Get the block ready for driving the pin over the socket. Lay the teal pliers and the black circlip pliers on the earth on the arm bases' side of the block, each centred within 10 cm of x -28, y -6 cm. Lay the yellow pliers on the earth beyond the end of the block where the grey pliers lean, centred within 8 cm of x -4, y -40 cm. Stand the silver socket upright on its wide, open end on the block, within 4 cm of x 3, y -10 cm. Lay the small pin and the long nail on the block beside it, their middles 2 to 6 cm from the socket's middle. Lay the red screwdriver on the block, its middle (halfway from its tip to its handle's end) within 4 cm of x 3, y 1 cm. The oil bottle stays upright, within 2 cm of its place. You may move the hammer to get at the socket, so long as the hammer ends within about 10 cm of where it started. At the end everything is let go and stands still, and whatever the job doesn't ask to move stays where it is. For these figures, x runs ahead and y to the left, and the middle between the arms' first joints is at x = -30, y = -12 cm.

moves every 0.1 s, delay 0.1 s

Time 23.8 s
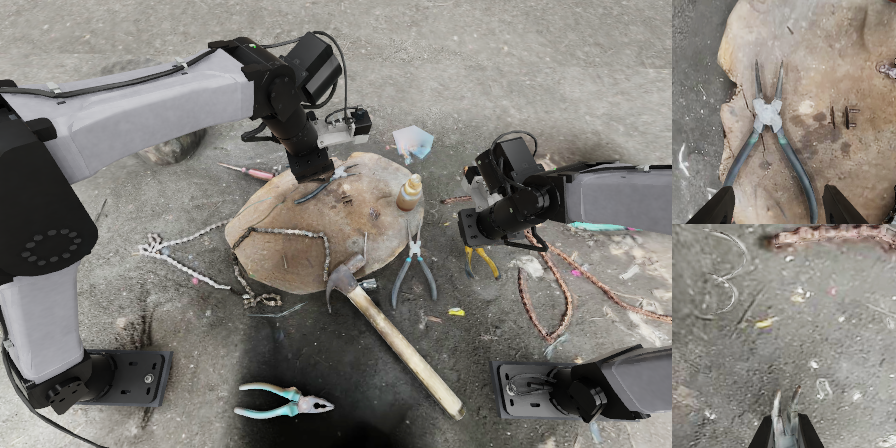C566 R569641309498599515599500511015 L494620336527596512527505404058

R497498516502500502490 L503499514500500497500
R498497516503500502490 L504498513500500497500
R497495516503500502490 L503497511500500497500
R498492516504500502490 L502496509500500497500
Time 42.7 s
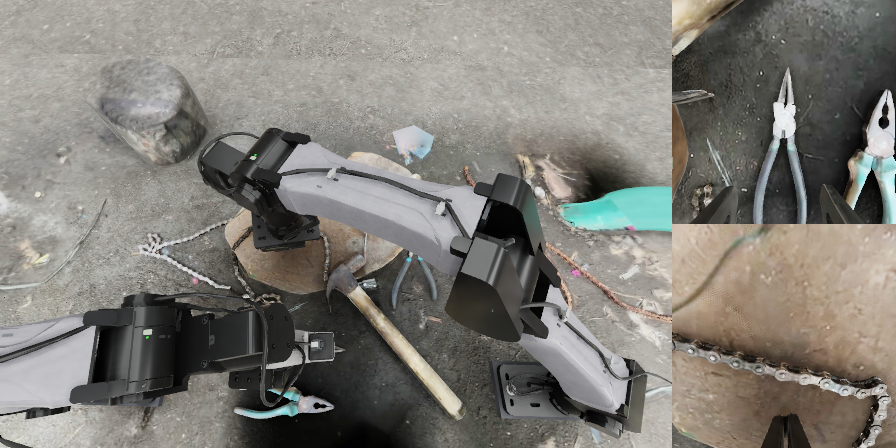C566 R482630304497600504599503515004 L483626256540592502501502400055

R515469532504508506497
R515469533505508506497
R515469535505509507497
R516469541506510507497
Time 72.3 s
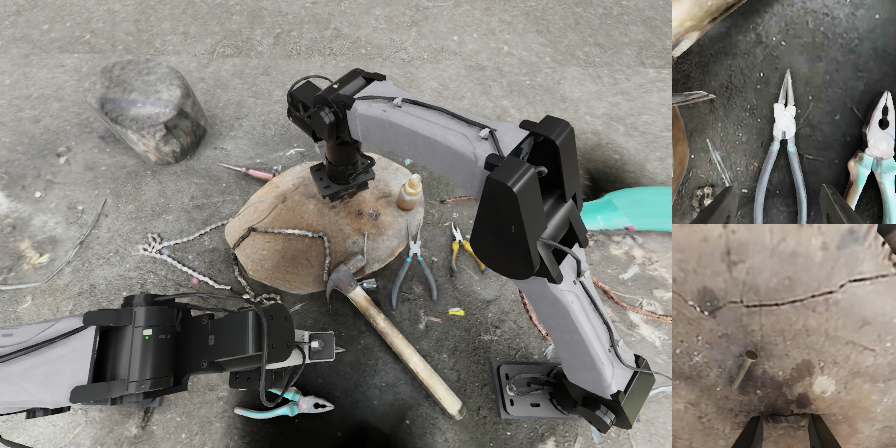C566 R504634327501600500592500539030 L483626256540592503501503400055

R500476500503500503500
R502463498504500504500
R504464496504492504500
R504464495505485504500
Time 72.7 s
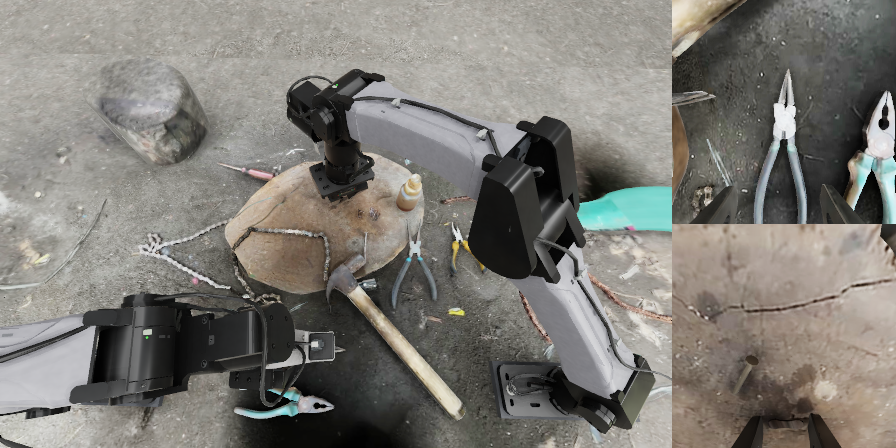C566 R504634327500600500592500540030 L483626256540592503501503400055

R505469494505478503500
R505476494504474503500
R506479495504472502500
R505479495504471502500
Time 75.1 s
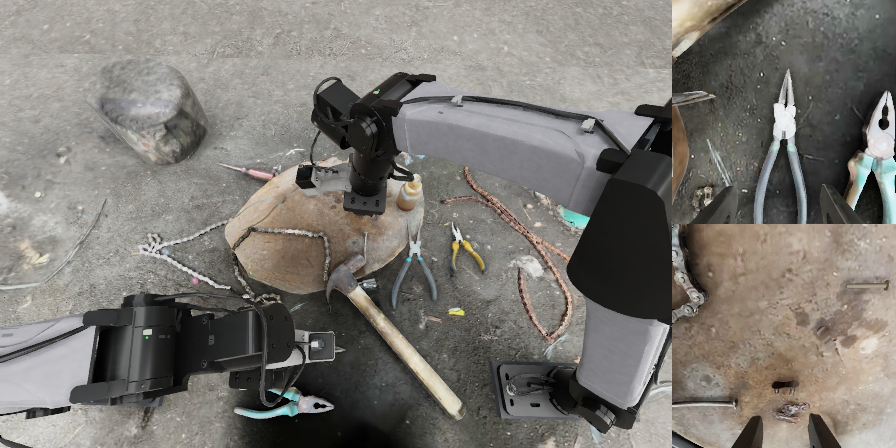C566 R512625318496600505511495599030 L483626256540592503501503400055

R501503500
R501504499
R501504499
R500503500
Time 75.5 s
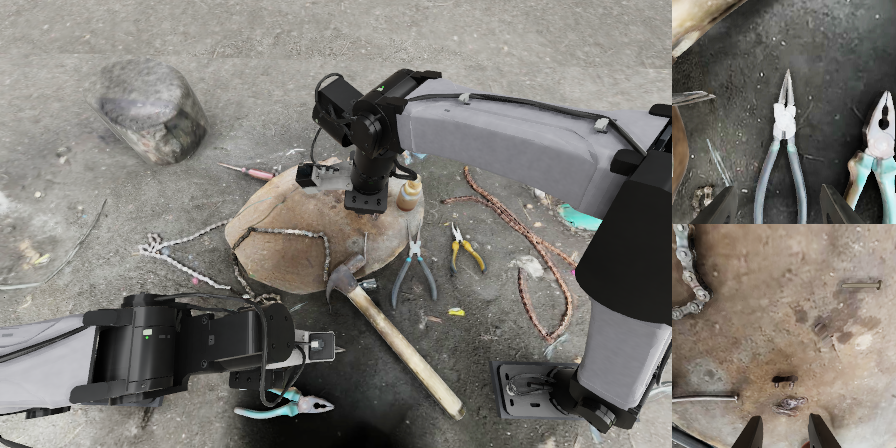C566 R513624318495600506510495599030 L483626256540592503501503400055

R500503500
R500503500
R500503500
R500503500
R500502500
R500502500
R500509500498500499505
R500515501497499497505
R499520501497499497500
R498523501496498496500
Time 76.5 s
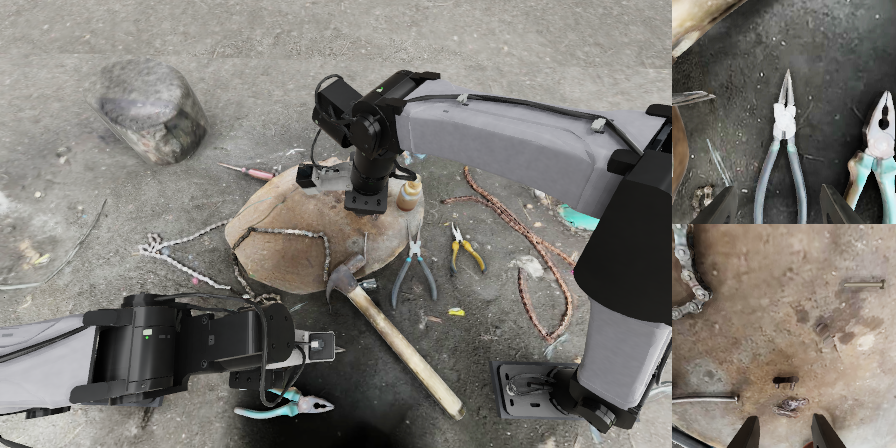C566 R513625318496600505510496599034 L483626256540592503501503400055

R497516502498498498500
R496511504499498499500
R496509504499499499500
R496509504
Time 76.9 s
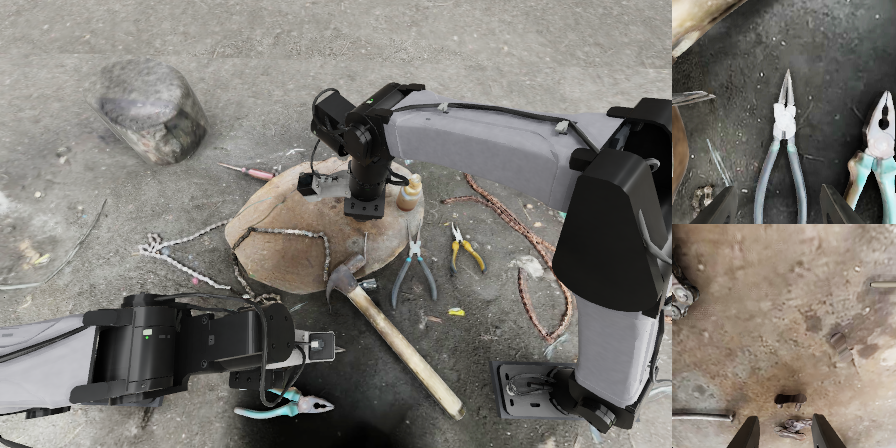C566 R513630318499600502510498600034 L483626256540592503501503400055

R497511503
R497510503498499499500
R497510503
R497510503498499498500
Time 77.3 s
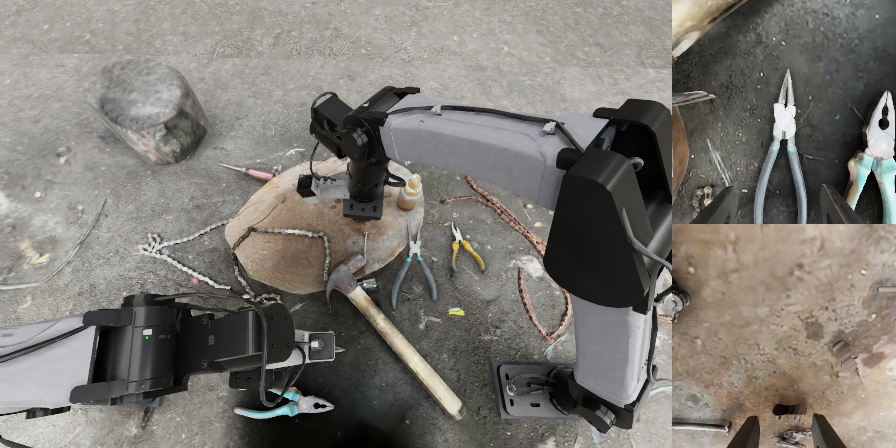C566 R513632318500600501510499600034 L483626256540592503501503400055

R497508502
R497505502
R499503501
R500502501
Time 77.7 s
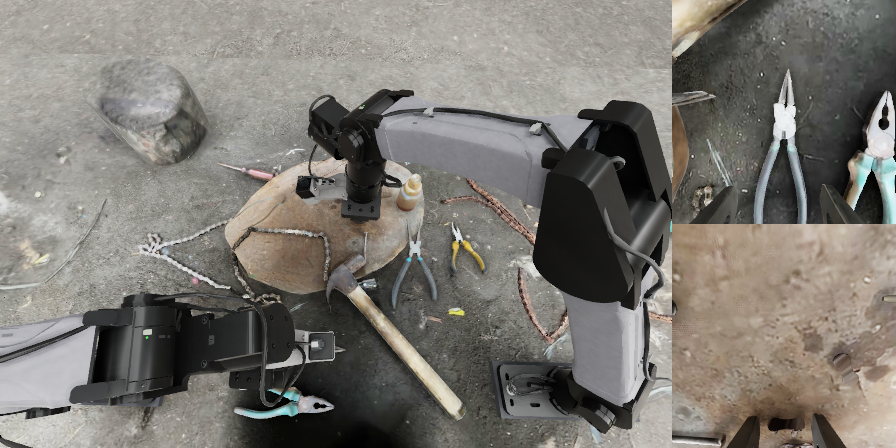C566 R512634318500600500509500600034 L483626256540592503501503400055

R500502501
R500503499
R502503497
R503502497
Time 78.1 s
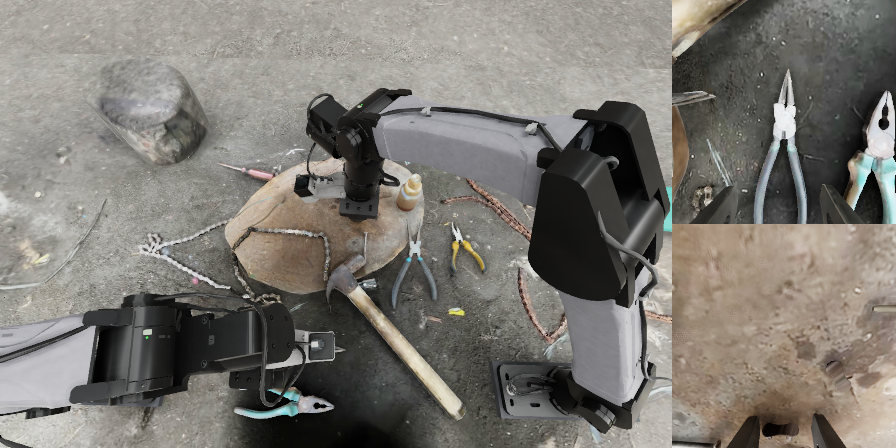C566 R511634319500600501509499600034 L483626256540592503501503400055

R503501497
R502501497
R502500498
hold
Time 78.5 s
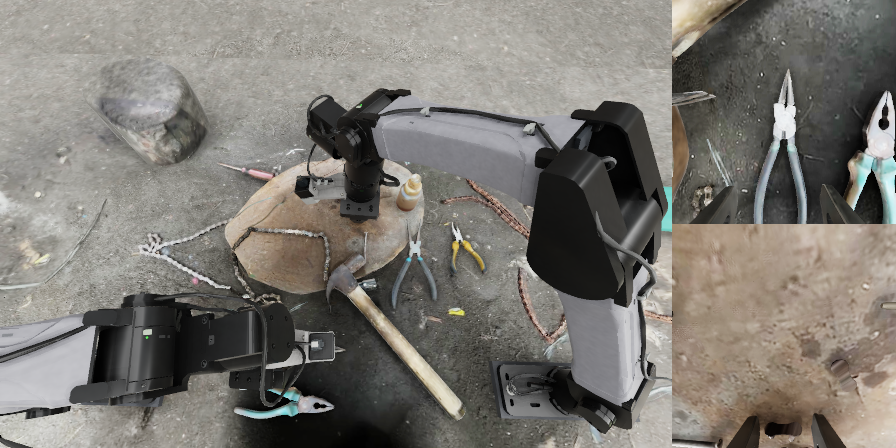C566 R512634319501600500509500600034 L483626256540592503501503400055

hold
hold
hold
R500501500500500500495
R500501500500500500495
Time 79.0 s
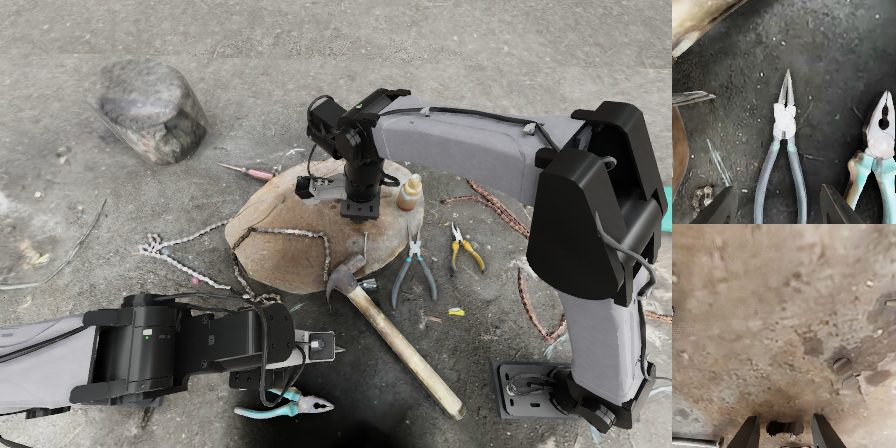C566 R512634318501600500509500600033 L483626256540592503501503400055

R500500500500500500494
R500500500500500500494
R500500500500500500494
R500501500500500500494
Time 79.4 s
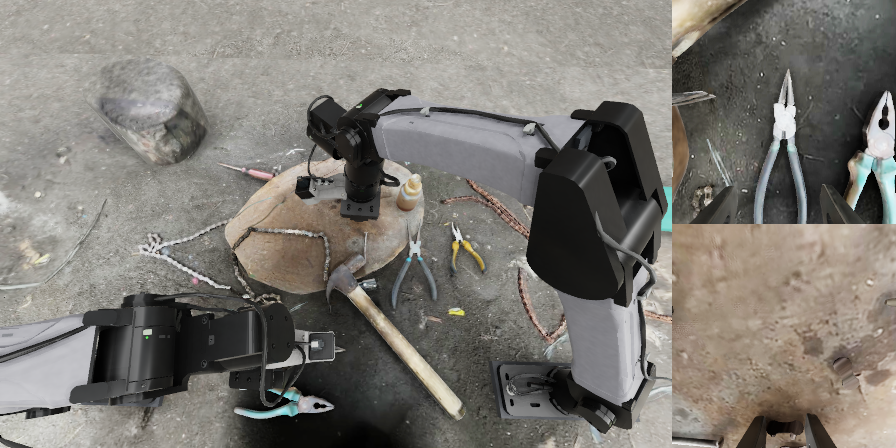C566 R512634319501600500509500600025 L483626256540592503501503400055

R500500500500500501494
R500500500501500501494
R500500500501500500495
R500501500501500500495
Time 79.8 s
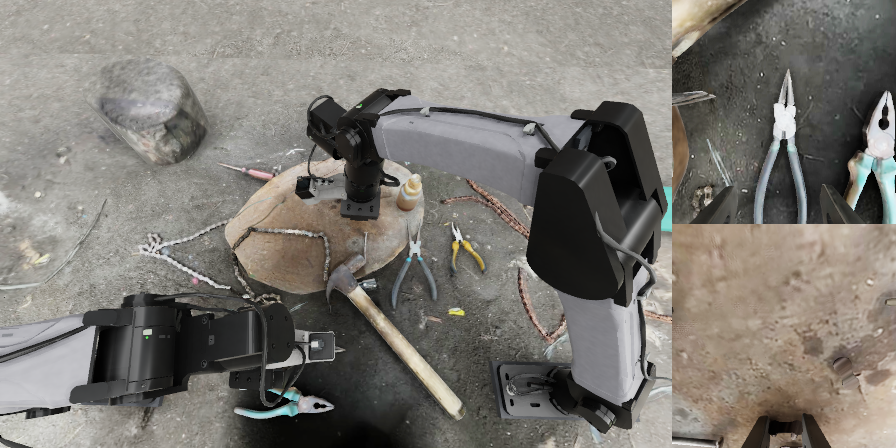C566 R512634319501600500509500600021 L483626256540592503501503400055

R500496500501500501507
R500493500501500502500
R499486500503500503500
R499478500504500504500
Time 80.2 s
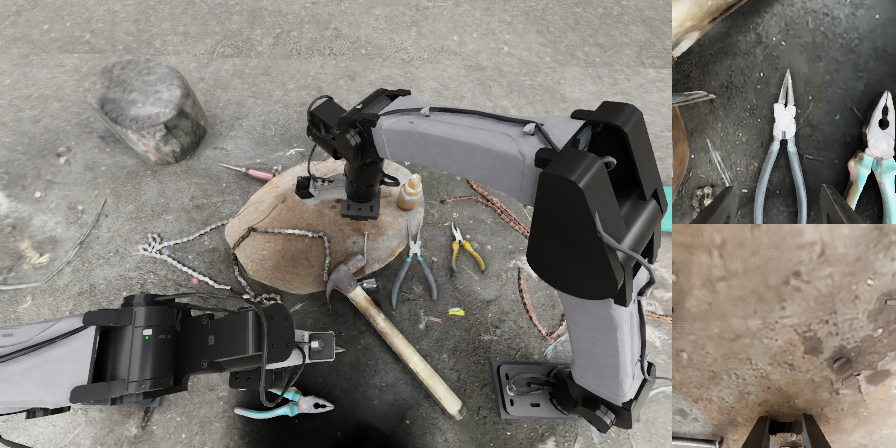C566 R512634319501600500509500600021 L483626256540592503501503400055

R499477501504507504500
R497476504504515504500
R495475506503522504500
R494474507503526504500
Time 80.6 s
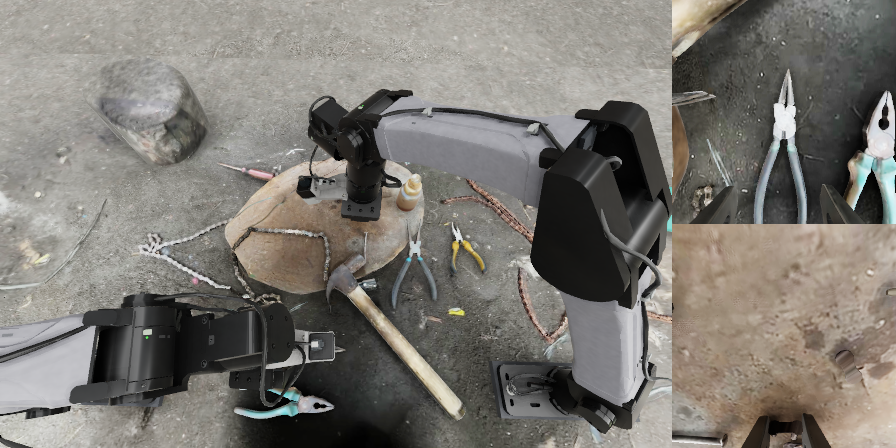C566 R513634318502600499514500599021 L483626256540592503501503400055

R492474509503528504500
R491477509503529503500
R493482508502530503500
R494488507501530502500
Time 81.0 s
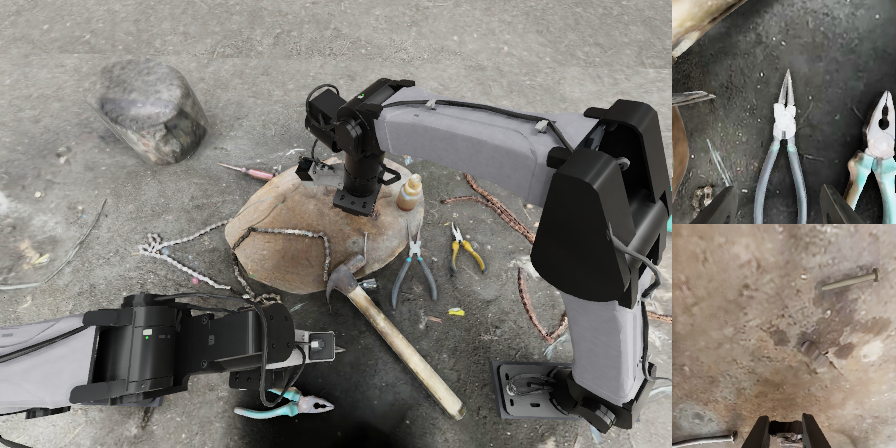C566 R511630320500600501537499593021 L483626256540592503501503400055

R496494506500530501500
R495496506500530501500
R495499506499530501500
R495500506499530501500
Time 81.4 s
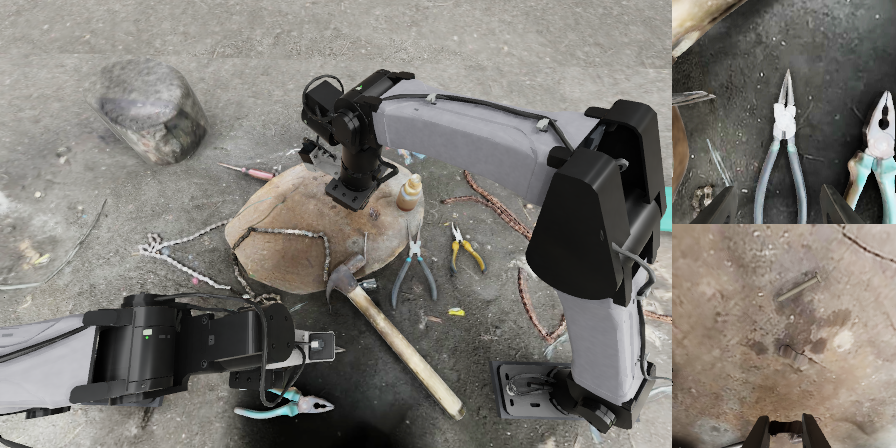C566 R510629322499600502559499581021 L483626256540592503501503400055

R495500506499530501500
R495499506500530502500
R495499506500530502500
R495499507500530502500
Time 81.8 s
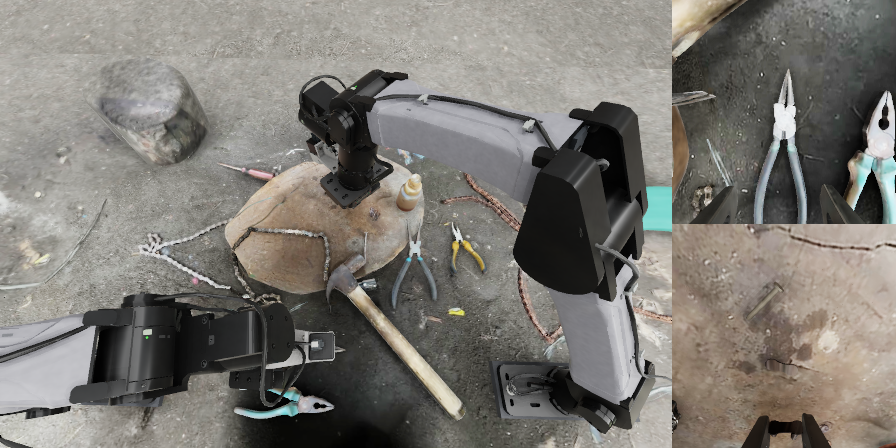C566 R509630323499600502578500563021 L483626256540592503501503400055

R495499507500523502500
R497498505500516501500
R498497504500510501500
R498496504500507501500
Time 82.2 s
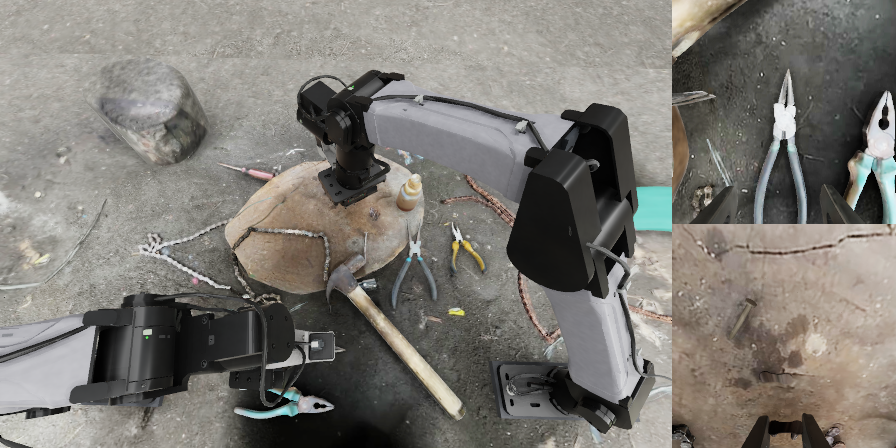C566 R508631324499600502588500548021 L483626256540592503501503400055

R498496503500505501500
R499497503500504501500
R499498502
R500499502
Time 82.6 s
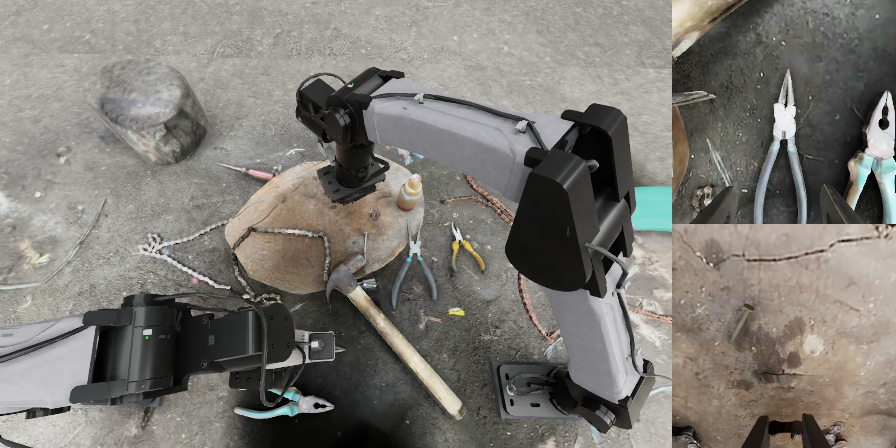C566 R508630324499600502590500544021 L483626256540592503501503400055

hold
hold
hold
hold
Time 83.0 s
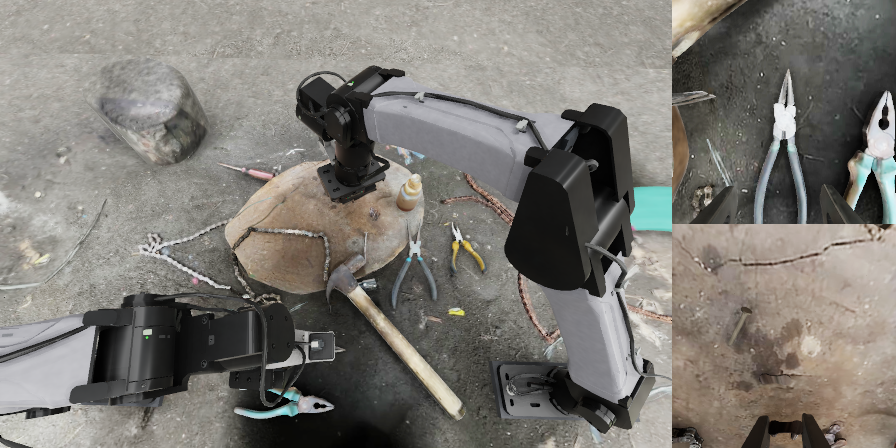C566 R508630324499600502590500543021 L483626256540592503501503400055

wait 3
R500504500 L500485502501500496500
R500507500499499499500 L499471504502501492500
R500509500 L498465505502501490500
R500510500 L491471517503502493500
R500508500499500499500 L483483528504503498500
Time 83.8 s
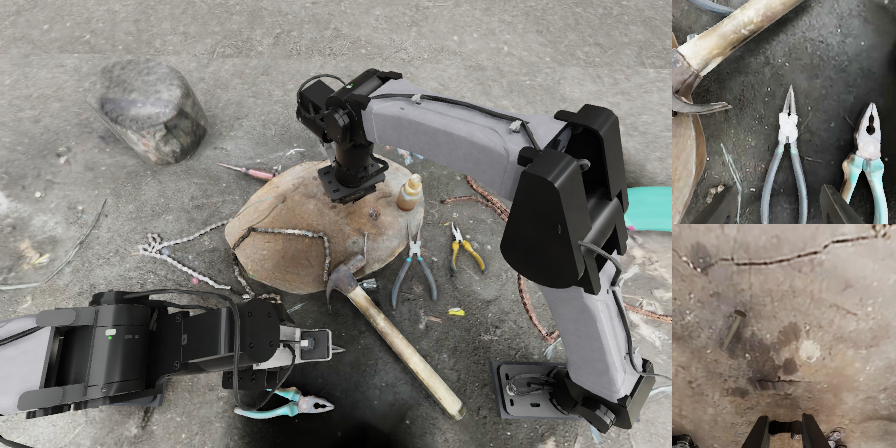C566 R508632324500600501590500543021 L484618257549587505501504400055

R499506500 L477490535504505502500
R499505501 L482493520502507502500
R499505501 L483495518502509503500
R499504501500499500500 L484497521502510503500
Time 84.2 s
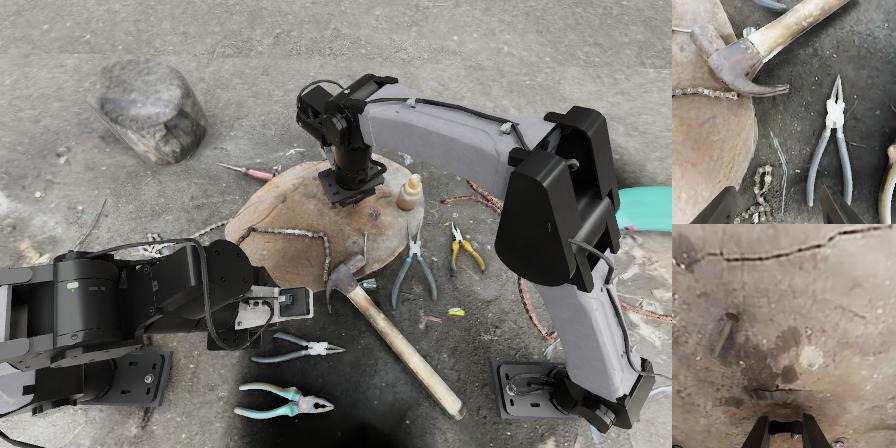C566 R508633324501600500590499543021 L478615269548587510504509401055

R498504501 L481496530502509504500
R498504501 L488494522501508502500
R498502501500500500514 L490494520501510502500
R498501501500500500510 L488498522501511504500
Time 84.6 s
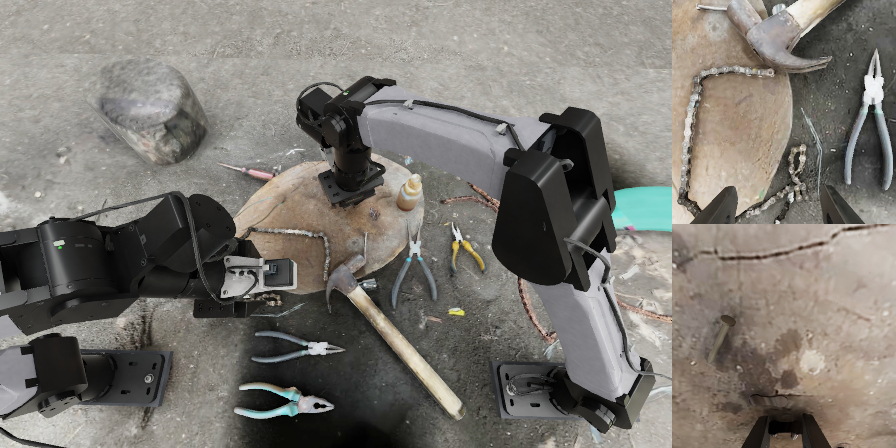C566 R508634324501600499590499543023 L472614279546588512501513401055

R499501501500499500505 L483500530500510505500
L488499521500508504500
R500496499501500500500 L490499520499510504500
R500491499501500501500 L489499522499510504500
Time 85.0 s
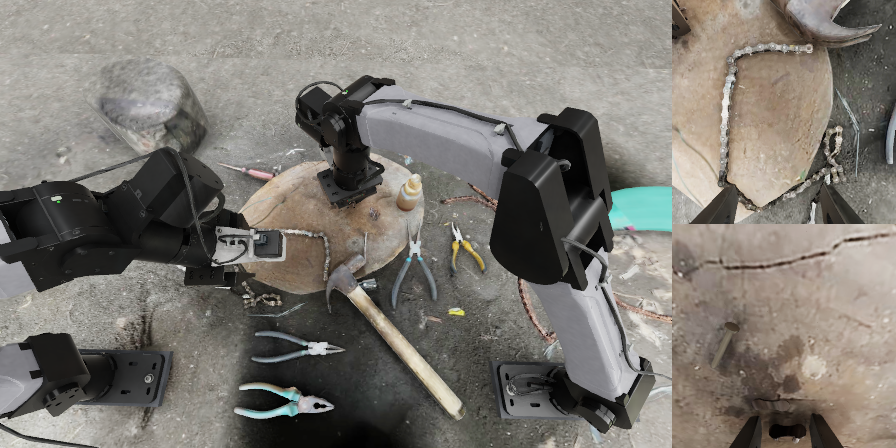C566 R508634325501600500590499543031 L467614290542590514498516401055

R500487499502500502500 L486499532499509505500
R500486499 L489500522498508504500
R500478499503499503500 L493500521498509504494
R500469499504499504500 L494500523497509504494
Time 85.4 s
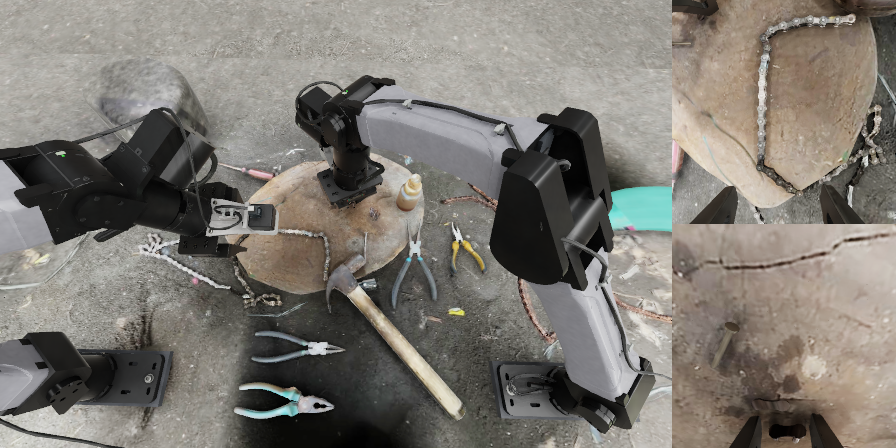C566 R508634325501600500590499543031 L463614301538591515494518402054

R500461499506500506500 L493500532497509504500
R500461499506500506500 L493501523497507503500
R500456498508501508500 L495501522496508503500
R499455497509502510500 L497502523496508503500
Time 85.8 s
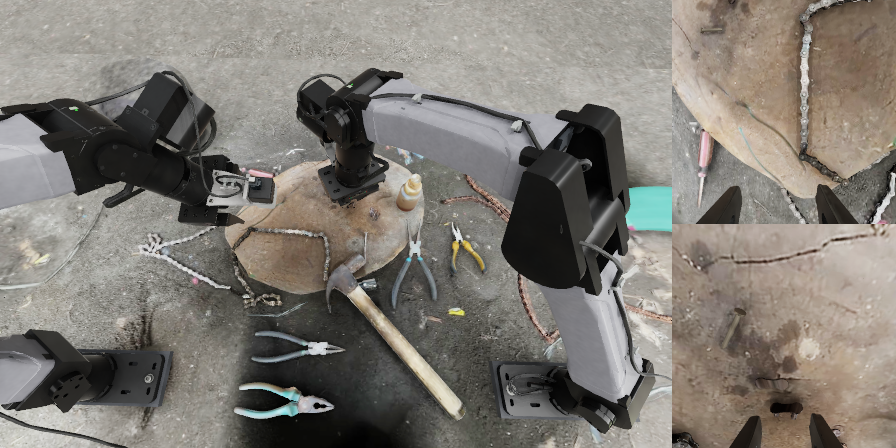C566 R508630324499600502590500543031 L461614312534593515490520403049

R500454496511503511500 L497502533496508503500
R495459501511502511500 L496503523496506502500
R494465497510506511500 L496503521496507503500
R495473491508511511500 L496503523496507503500
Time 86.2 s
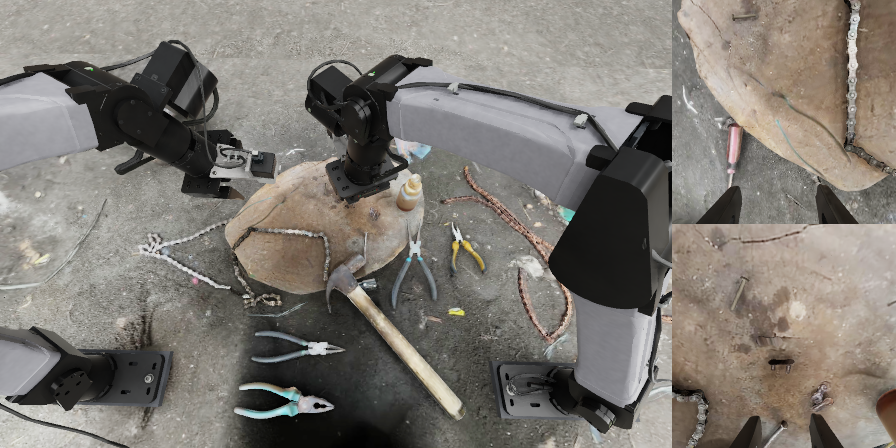C566 R511622322495600506591502541031 L460613324532594515485521403049

R499476483506514510500 L496503533497507503500
R497476489507512510500 L495505523496505503500
R493475489508512511495 L494508521496506503495
R492478485508513511495 L494509523496506504495
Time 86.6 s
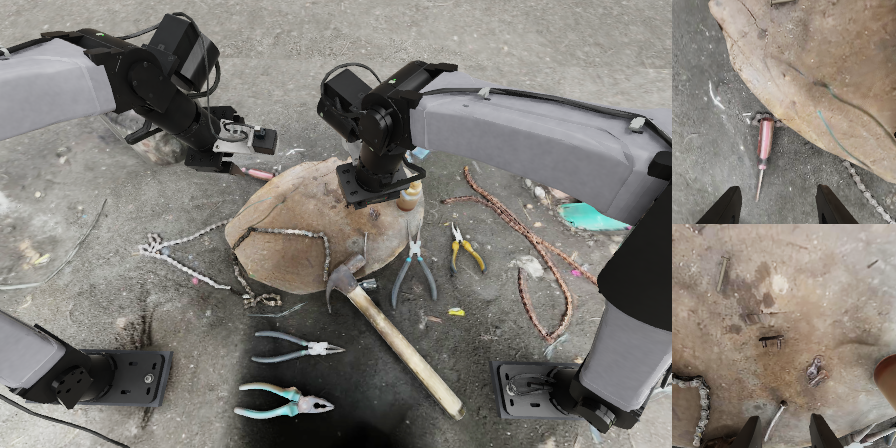C566 R514620317493599507596505529030 L459613335530594516482522404048

R495481479506515511495 L493511534496506505500
R493481485506512510500 L493511523496504504500
R493483486506513509495 L492523515493505506500
R494486486506514508500 L492531507491505507500
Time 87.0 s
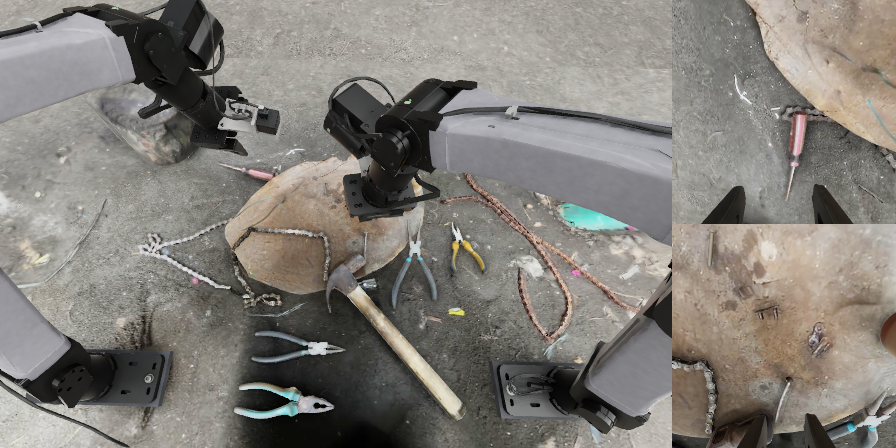C566 R516619311491599509598508517024 L459614347529594517478523405045

R496489483505514507500 L493536510490505507500
R496488486506512506500 L491534506491504507500
R495490494506511505500 L491529500491503506500
R495493499506510504500 L493524496492503505500
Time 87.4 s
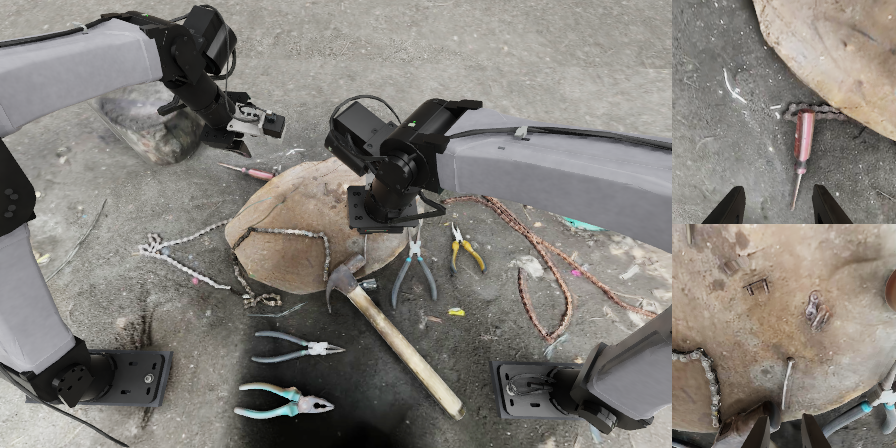C566 R516620305491599508600509504021 L458622351525596511474518405045

R495495501506509503500 L495522494493503504500
R496496500506507502500 L495522493493502504500
R496498499505506501500 L495521493493502504500
R496499499505505501500 L495520493493502504500
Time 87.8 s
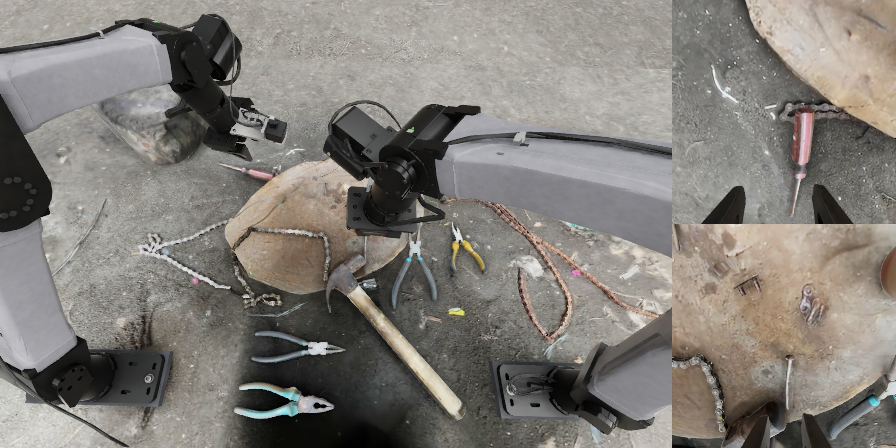C566 R516621305491599509599509496021 L458626352523597509472515405045

R497501500504505500500 L496520493493502504500
R498503500504505500500 L496519494493502504500
R498503500504504500500 L496517493493502503500
R498503499504502500500 L496514493494502503500
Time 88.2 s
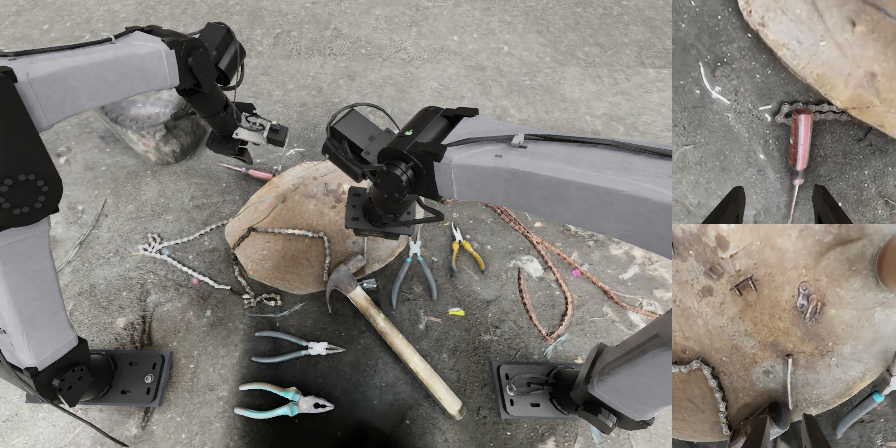C566 R516621304492599510599509490021 L458629352521597507472513405045

R497503499504501500500 L496512491494502503500
R497503500504500500500 L496511492494502503500
R497502500504500500500 L496511491494502502500
R497502500504500500500 L497511491494502502500
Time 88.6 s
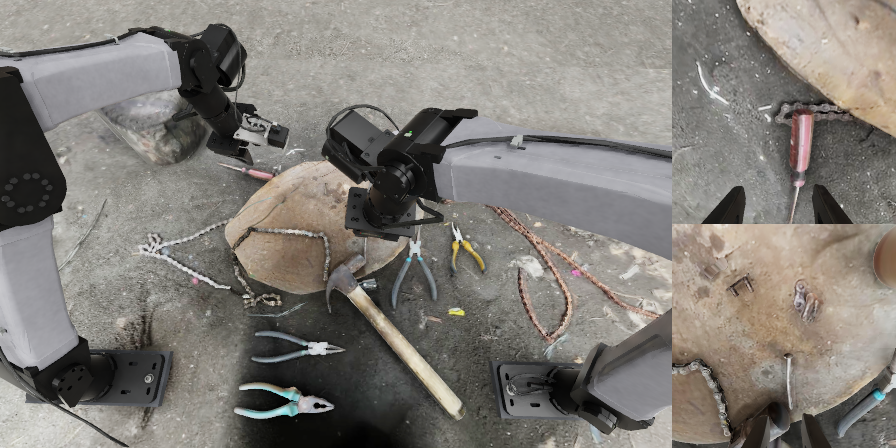C566 R516621304492599510599509489021 L458630352521598507471513405045

R497501500504499500500 L497510491494501502500
R498499502503500500500 L497506494496501501500
R499498503 L499501497
R500497502 L500498499
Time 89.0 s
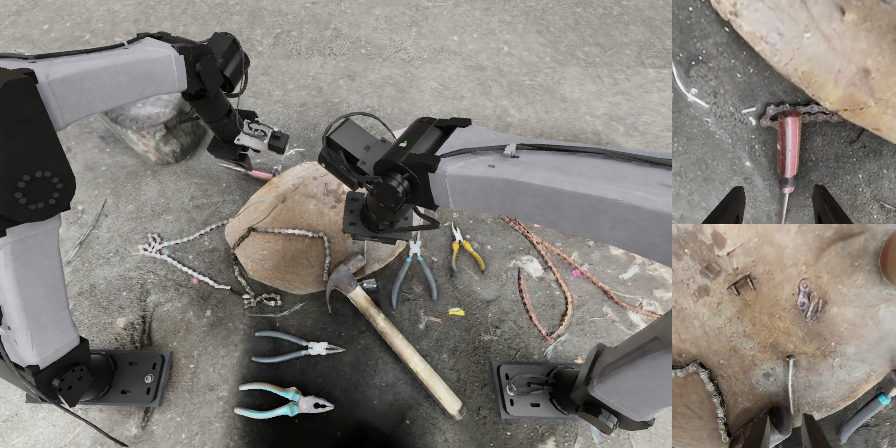C566 R516622304493599512599509490021 L457633350519598502470507405045

R500497501
R500497500
R500498500
R500498500
R500498500
R500498500
R500498500
R500507499499498499500
R500515499497497497500
R500516499497497497500
R500522498496497495500
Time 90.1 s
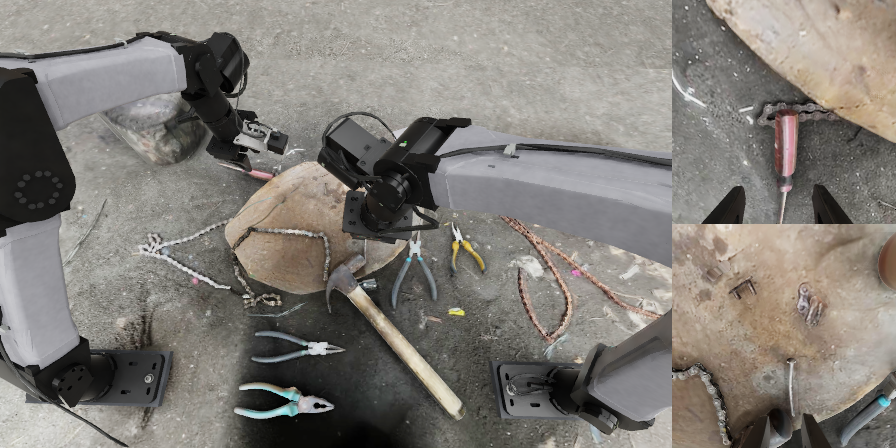C566 R516623304493599513599508489021 L456633350519598501469507405045

R499524498496496495500
R498523499496496495500
R497520499497496496500
R496517500497497497500
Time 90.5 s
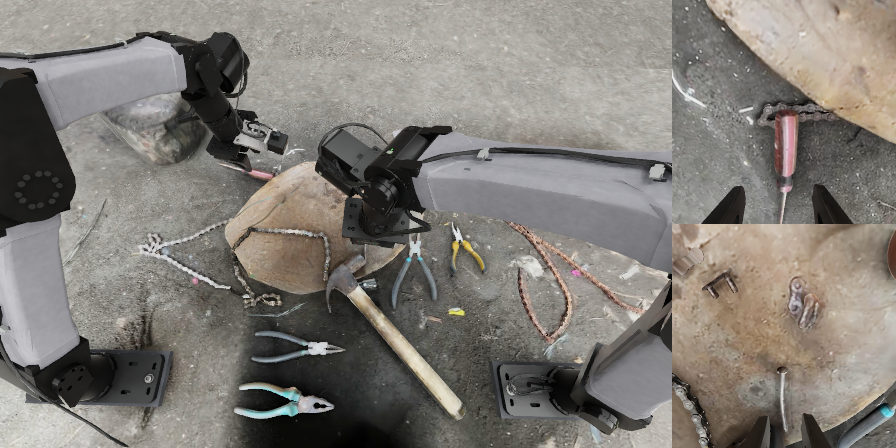C566 R517628303498600509599503489021 L457633350519598501469507405045

R495515501498497498500
R495512502499497498500
R495511502499497498500
R495511502498497498500
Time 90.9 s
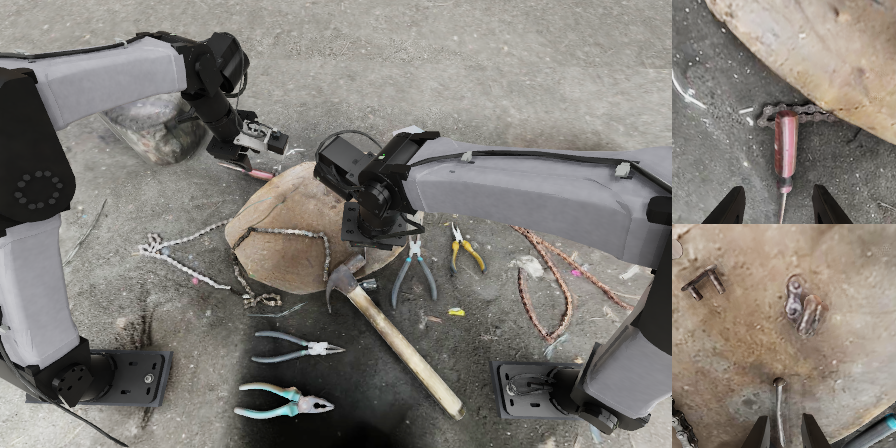C566 R517631303499600508599501489021 L457633350519598501469507405045

R495511502498497498500
R495511501498497498500
R496508501499497499500
R496507501499497499500
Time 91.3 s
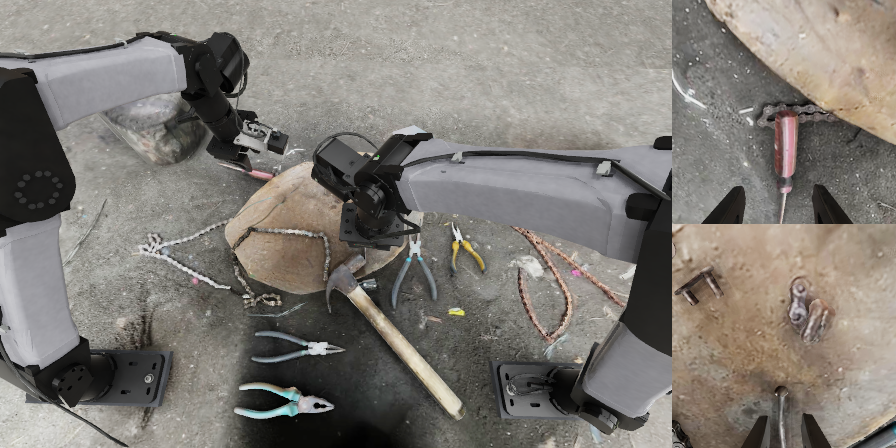C566 R516633303500600507599500489021 L457633350519598501469507405045

R496506501499497499500
R496506501499497499500
R496506501499497499500
R497505500499497499500
R498503499
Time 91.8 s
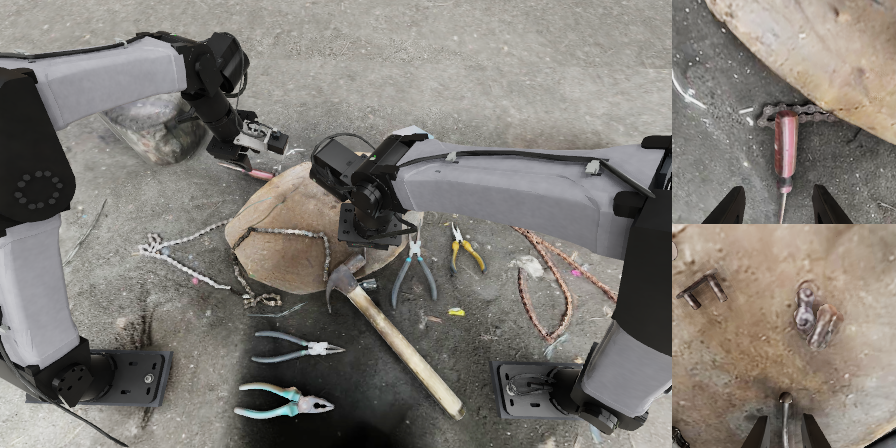C566 R516634304501600506600500491021 L457633350519598501469507405045

hold
hold
hold
hold
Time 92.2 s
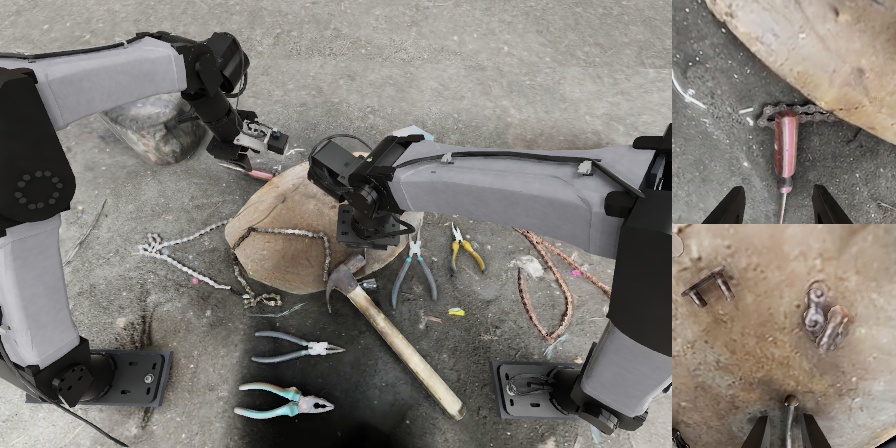C566 R515634304501600506600499493021 L457633350519598501469507405045

hold
R501500499500500500479
R501500499500500500479
R501500499500500500494
hold
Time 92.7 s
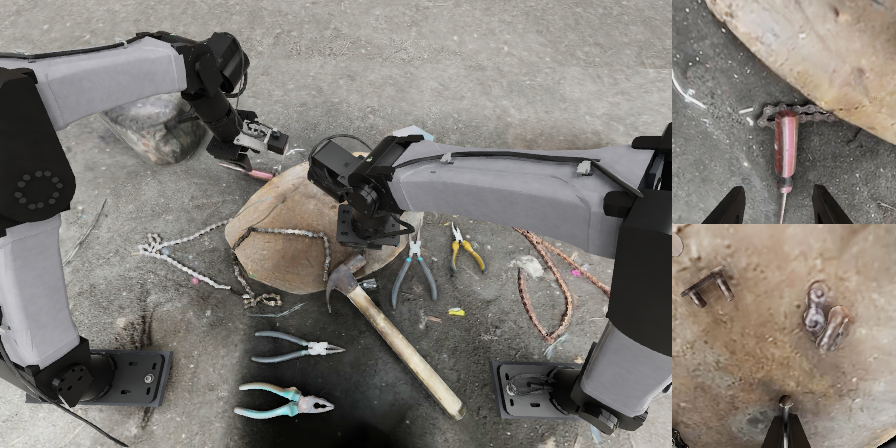C566 R515634304501600506600499493004 L457633350519598501469507405045

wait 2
R501494500501500501497
R501488500502500503497
R500473500504500506497
R500459500507500509497
R493455503506495508497
R486459506504490506497
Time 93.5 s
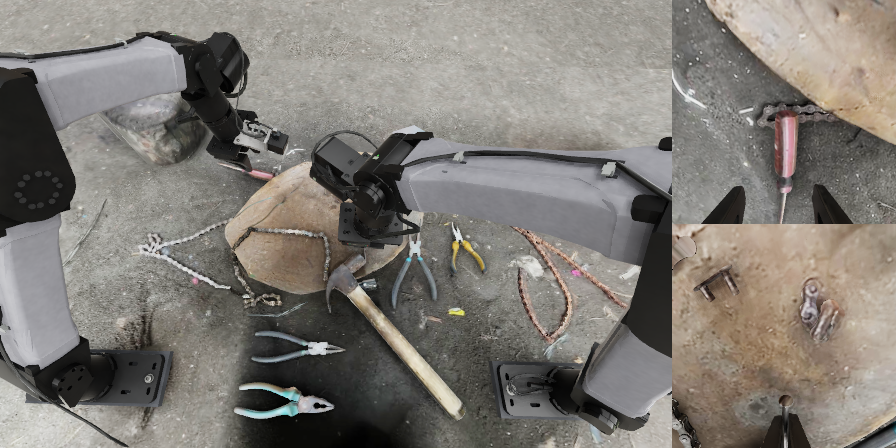C566 R515630304498600509600503493004 L457633350519598501469507405045

R483473507501483502497
R484484505499478499497
R487496501496475496497
R490504498495473494497
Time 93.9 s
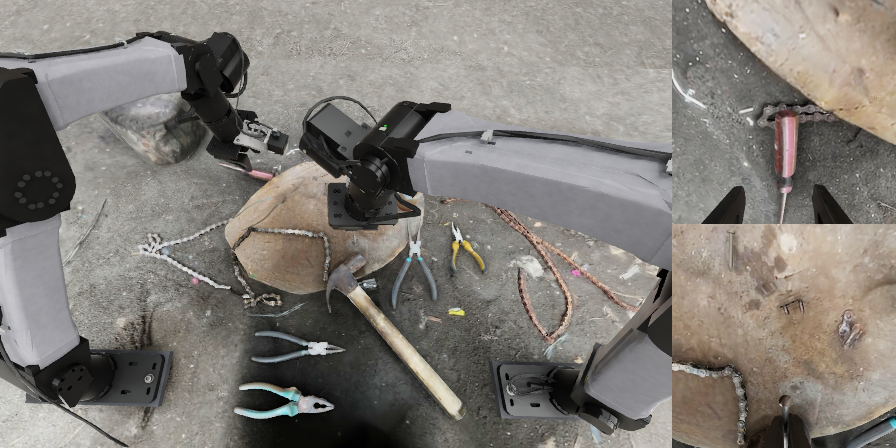C566 R509620308491599514599508508004 L457633350519598501469507405045

R489503498495472495497
R488500498496472496497
R486498500496472497497 L498510501499502501500
R486499500496471497497 L496520501498504502500
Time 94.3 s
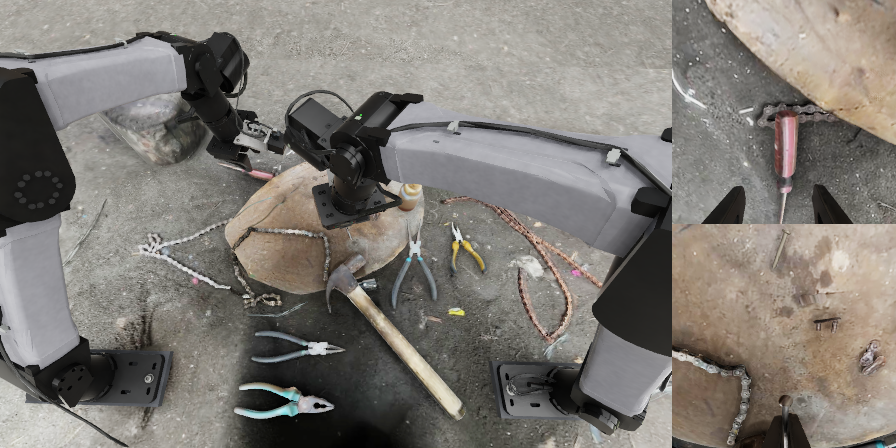C566 R504621310493599511594503533004 L457633350519598501469507405045

R486501499496471497497 L495528501496506502500
R487502498496471497497 L494536501494507503500
R487502498496471497497 L495541498493506504500
R487501499497471498497 L496542494492504504500
